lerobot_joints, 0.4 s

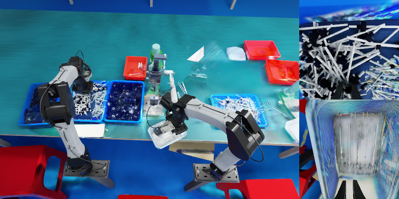R joints 45 93 62 -60 -6 -74, 181 -104 44, -8 7 -100, 88 48 -3, 12. L joints 10 114 86 -55 1 12, 395 374 34, 12 0 -99, -4 -100 0, 13. Camera -165 14 904, 52 1 -85, 3 -100 1
{"right_j1.pos": 45.3, "right_j2.pos": 92.7, "right_j3.pos": 62.2, "right_j4.pos": -59.6, "right_j5.pos": -5.7, "right_j6.pos": -73.5, "right_grip.pos": 13, "left_j1.pos": 10.0, "left_j2.pos": 113.9, "left_j3.pos": 85.8, "left_j4.pos": -55.1, "left_j5.pos": 1.4, "left_j6.pos": 12.3, "left_grip.pos": 14}

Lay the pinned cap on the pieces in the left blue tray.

{"right_j1.pos": 45.3, "right_j2.pos": 92.7, "right_j3.pos": 62.2, "right_j4.pos": -59.6, "right_j5.pos": -5.7, "right_j6.pos": -73.5, "right_grip.pos": 12, "left_j1.pos": 10.0, "left_j2.pos": 113.9, "left_j3.pos": 85.8, "left_j4.pos": -55.1, "left_j5.pos": 1.4, "left_j6.pos": 12.3, "left_grip.pos": 33}
